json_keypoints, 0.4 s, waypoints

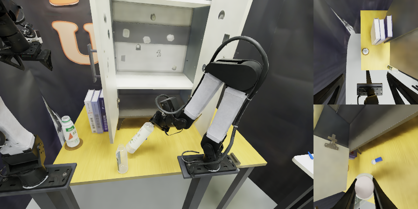R 262 -113 216, 70 41 -58, -7 -78 -63, 31. L 272 357 494, 45 -2 -89, 0 -100 2, 92. Camera -320 -18 683, 84 -15 -52, -14 -99 7
{"right": {"points": [178.1, -162.7, 285.7, 263.9, -93.5, 231.8, 260.5, -133.0, 199.8]}, "left": {"points": [217.7, 358.4, 601.3, 271.8, 300.6, 495.2, 271.4, 412.4, 493.1]}}

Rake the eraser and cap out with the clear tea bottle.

{"right": {"points": [122.5, -146.9, 296.6, 215.4, -108.5, 230.4, 218.6, -127.9, 226.7]}, "left": {"points": [217.7, 358.3, 601.4, 271.8, 300.6, 495.3, 271.5, 412.4, 493.2]}}
